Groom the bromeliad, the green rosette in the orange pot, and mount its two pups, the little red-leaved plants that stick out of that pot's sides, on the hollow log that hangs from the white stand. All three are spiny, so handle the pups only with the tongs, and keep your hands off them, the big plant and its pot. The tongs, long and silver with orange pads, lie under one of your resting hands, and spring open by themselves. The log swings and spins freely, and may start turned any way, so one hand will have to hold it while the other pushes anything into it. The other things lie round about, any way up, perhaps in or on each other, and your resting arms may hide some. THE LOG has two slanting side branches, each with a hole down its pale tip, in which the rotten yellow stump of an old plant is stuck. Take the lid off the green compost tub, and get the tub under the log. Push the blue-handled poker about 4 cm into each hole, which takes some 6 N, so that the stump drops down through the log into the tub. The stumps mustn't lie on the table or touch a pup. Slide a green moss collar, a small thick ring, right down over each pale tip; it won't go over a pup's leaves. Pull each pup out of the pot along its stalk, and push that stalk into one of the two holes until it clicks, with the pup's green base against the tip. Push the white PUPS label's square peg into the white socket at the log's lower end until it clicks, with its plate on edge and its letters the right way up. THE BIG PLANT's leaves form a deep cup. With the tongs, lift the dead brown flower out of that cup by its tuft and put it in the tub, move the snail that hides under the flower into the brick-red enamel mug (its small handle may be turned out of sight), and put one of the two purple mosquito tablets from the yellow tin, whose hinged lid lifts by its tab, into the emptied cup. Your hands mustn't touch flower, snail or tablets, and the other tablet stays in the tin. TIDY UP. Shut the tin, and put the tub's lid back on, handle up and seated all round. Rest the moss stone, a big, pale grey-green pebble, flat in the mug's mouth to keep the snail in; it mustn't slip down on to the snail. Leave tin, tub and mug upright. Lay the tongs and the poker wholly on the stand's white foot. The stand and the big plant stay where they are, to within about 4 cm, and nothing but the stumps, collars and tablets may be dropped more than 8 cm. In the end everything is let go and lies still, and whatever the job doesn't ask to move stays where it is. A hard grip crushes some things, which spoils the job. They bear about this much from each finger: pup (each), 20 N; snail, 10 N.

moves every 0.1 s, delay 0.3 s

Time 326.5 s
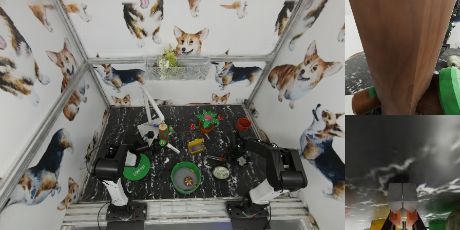C548 R584719349462592508477499403020 L495687366592507539539500408050

hold
hold
R500500500499500500532
R500500500499500500532
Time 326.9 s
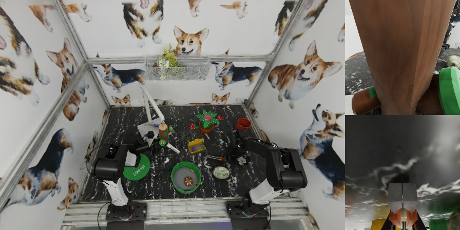C548 R584719349462592508477499403020 L495687366592507539539500408050

R500500500499500500518
hold
R501499502
R501499502
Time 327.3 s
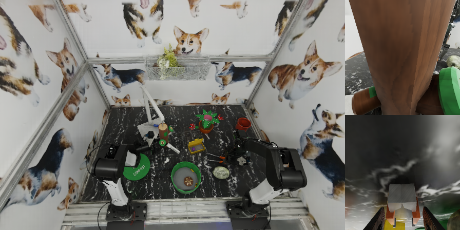C548 R584719349462592508477499403051 L495687366592507539539500408050

R500498502
R500498502
R501498502
hold
R503489493498499500500
R505478486495498500500
